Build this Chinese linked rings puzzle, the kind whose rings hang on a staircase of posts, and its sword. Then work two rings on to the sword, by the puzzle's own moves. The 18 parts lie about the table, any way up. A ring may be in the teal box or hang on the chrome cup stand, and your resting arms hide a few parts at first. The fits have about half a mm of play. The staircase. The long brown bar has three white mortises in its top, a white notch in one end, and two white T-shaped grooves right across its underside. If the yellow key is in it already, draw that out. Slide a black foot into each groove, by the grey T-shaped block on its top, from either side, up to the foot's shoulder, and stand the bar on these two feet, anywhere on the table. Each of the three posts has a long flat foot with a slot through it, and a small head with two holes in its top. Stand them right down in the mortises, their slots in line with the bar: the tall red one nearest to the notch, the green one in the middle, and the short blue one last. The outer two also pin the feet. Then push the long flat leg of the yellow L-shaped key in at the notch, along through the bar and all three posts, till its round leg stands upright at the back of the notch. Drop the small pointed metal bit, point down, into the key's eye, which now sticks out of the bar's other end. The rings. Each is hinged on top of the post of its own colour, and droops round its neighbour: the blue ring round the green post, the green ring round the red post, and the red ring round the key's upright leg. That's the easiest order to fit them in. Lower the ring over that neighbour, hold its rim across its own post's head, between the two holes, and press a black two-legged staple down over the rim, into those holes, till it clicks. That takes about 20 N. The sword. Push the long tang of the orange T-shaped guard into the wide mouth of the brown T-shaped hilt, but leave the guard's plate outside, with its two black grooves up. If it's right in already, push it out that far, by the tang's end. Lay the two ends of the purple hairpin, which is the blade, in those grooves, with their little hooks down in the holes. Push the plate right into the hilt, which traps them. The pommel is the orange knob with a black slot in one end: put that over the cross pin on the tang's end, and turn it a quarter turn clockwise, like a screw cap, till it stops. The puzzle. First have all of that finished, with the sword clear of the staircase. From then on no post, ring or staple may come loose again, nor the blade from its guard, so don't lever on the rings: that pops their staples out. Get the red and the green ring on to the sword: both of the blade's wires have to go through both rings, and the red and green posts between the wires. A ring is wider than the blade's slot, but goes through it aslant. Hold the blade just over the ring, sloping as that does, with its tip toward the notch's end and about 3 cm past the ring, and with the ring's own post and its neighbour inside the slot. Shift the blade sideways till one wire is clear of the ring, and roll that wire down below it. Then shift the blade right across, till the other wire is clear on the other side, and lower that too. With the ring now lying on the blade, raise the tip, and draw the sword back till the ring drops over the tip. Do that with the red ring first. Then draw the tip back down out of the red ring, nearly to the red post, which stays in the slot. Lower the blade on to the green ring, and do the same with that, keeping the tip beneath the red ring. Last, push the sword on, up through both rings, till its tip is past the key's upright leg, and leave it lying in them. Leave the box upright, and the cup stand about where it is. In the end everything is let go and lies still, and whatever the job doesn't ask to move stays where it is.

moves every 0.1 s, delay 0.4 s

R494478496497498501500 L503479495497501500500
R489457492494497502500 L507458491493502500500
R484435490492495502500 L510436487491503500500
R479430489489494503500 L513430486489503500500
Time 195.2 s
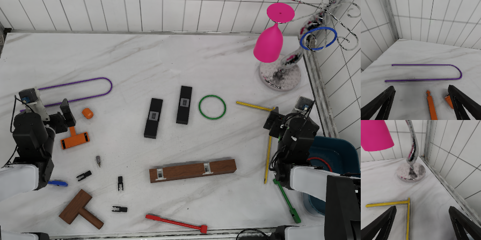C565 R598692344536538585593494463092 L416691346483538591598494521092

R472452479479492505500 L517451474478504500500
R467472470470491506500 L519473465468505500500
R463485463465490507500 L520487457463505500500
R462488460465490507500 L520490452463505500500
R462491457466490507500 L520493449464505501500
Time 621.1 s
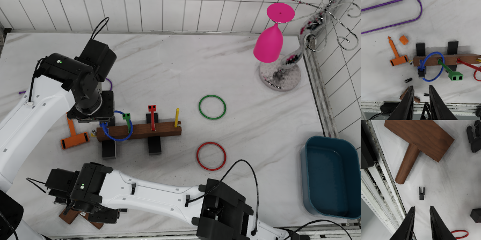C565 R470700276501600501508499600027 L458674328499599514600500506027

R501515500
R502515499
R500512500
R500512500501499501500
R502511500
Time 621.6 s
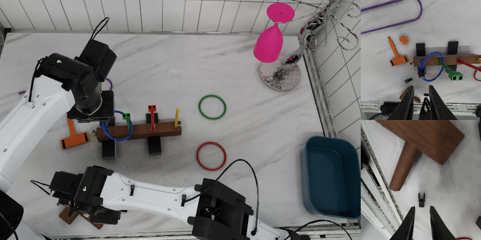C565 R470705276501600501508499600027 L458674328499599514600500506027

R503508499
R501503499
hold
hold
R502501499
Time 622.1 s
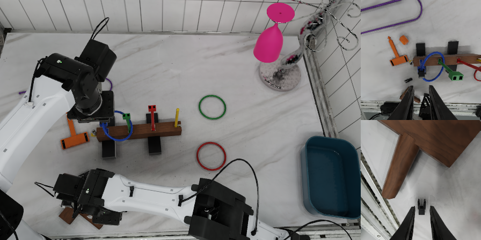C565 R470709276500600501508499600027 L458674328499599514600500506027

R502501499
R502501499
hold
hold
hold
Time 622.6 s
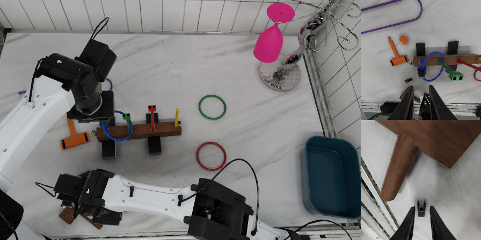C565 R470710276499600502508498600027 L458674328499599514600500506027

hold
R500498499
hold
R500498500
R499497500
R499497500
R499497500
R499497500
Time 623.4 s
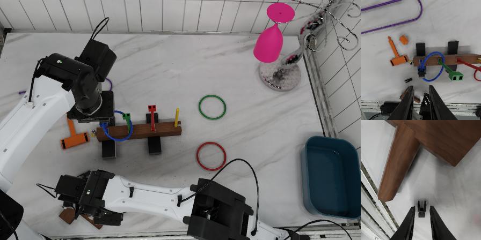C565 R470711276500600502507498600027 L458674328499599514600500506027

R499497500
R499497500
R499497500
R499498500
R499498500
R499498501
R499498501
R499500501
R499503501499500500500
R499506501499500499500
R499508501
R500508501
R500509501
R500509501
R500509501
R500509501
R500509501
R500509501
R501508501
R501508501
R501507501
R501505500
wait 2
R501501500500500499478
R501502500500500499478
R501501500500500499490
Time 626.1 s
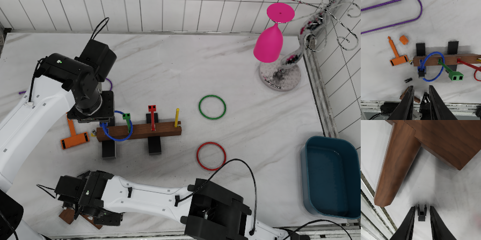C565 R470712276501600502507498600027 L458674328499599514600500506027

R501501500500500499493
R501501500500500499493
R501501500500500499493
hold
hold
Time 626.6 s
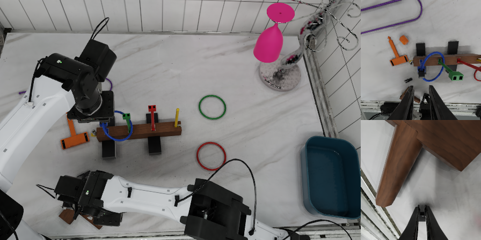C565 R470712276501600501507499600014 L458674328499599514600500506027

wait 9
R501486500
R502471500
R502470500
R513466499498505502490
R527466497495510503490
R526466496496509503490
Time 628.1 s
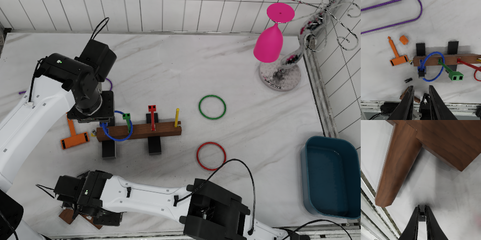C565 R470712276502600501507499600014 L458674328499599514600500506027

R526461498495513508490
R526463498494516511490
R530471495493516509490
R529472497493518510490
R526474497493519512490
